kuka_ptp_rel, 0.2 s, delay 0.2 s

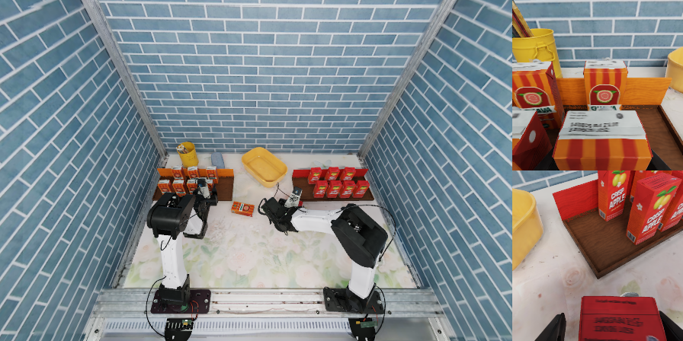R joints 47 109 60 -18 56 62, 361 -127 78, 75 -41 -52, -48 -88 1, 73. L joints -6 120 33 77 -6 -1, 459 272 73, 98 0 -18, 0 -100 0, 59. Camera -116 51 890, 64 -1 -77, 0 -100 1

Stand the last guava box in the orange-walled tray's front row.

R: PTP_REL {A1 -0.02, A2 -0.04, A3 -0.01, A4 0.05, A5 -0.15, A6 0.10}
R: GRIP(56.9)
L: GRIP(59.8)
